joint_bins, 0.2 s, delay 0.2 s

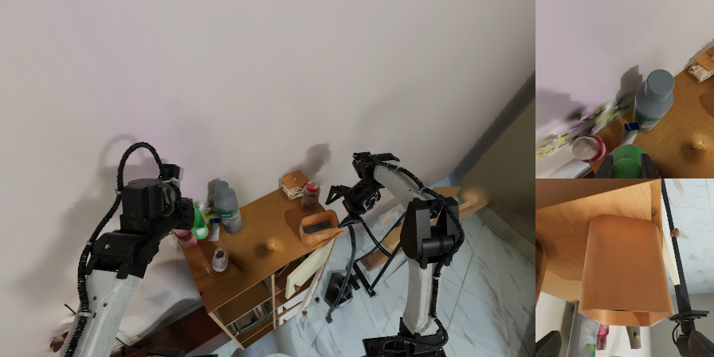R joints 2 125 105 -77 -36 79, 393 -196 106, -12 58 -80, -98 -20 0, 93. L joints -12 68 78 -47 0 0, 339 241 325, 79 -16 -60, -20 -98 0, 19. Camera -47 47 866, 63 -3 -78, -8 -100 -3

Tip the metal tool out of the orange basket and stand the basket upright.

128 128 128 128 128 128 252 128 128 127 128 128 128 0
